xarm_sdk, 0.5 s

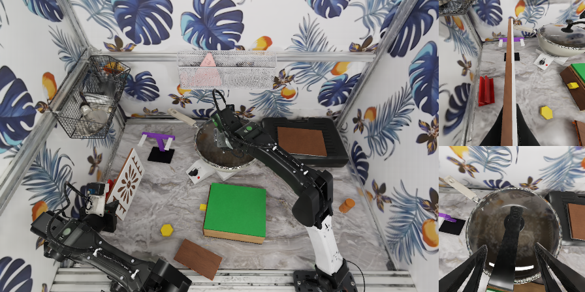R 464 14 231, 70 6 -71, 8 -100 0, 75. L 192 386 211, 84 -14 -52, -17 -99 0, 10. Camera -122 54 902, 62 0 -78, 0 -100 1
right.set_servo_cartesian([463.6, 13.5, 231.3, -179.8, -44.9, 4.2])
right.set_gripper_position(681)
left.set_servo_cartesian([192.4, 386.1, 211.0, -179.6, -58.9, -9.9])
left.set_gripper_position(91)

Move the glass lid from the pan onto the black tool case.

right.set_gripper_position(691)
left.set_servo_cartesian([206.8, 434.4, 208.9, -126.0, -62.1, -43.7])
left.set_gripper_position(0)
